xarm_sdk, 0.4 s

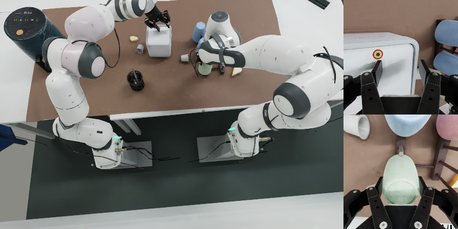R 373 -212 100, 0 0 -100, 11 -99 0, 67. L 591 17 145, -4 -42 -91, -6 -90 42, 60. Camera -221 28 1098, 29 -2 -96, -8 -100 -1
right.set_servo_cartesian([373.0, -211.7, 100.0, 179.8, 0.1, 6.3])
right.set_gripper_position(647)
left.set_servo_cartesian([591.2, 17.3, 145.0, 155.0, 0.8, -4.1])
left.set_gripper_position(582)

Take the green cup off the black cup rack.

right.set_servo_cartesian([375.0, -210.5, 155.6, 179.9, 0.1, 6.2])
right.set_gripper_position(263)
left.set_servo_cartesian([591.3, 19.1, 163.5, 155.0, 0.3, -5.3])
left.set_gripper_position(586)
